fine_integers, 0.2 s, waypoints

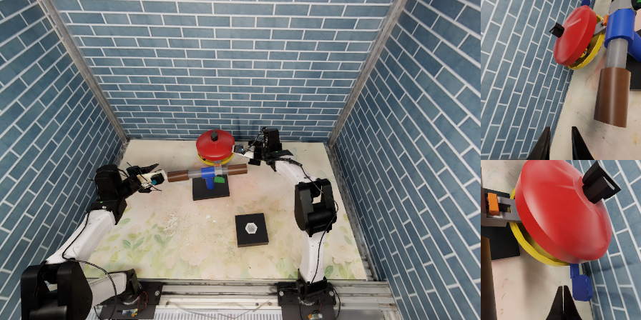R 523 -80 168, 51 69 -51, 78 -14 60, 0. L 381 251 229, 83 -47 -29, -47 -31 -83, 20. Camera -108 -59 899, 63 -1 -78, 0 -100 2
52321,-7954,16785,-17501,-20122,-15148,0,38081,25107,22855,-16336,16193,-16457,2013

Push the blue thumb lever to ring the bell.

52320,-7954,16785,-17501,-20122,-15148,0,38077,24898,23075,-16194,16278,-16641,1990
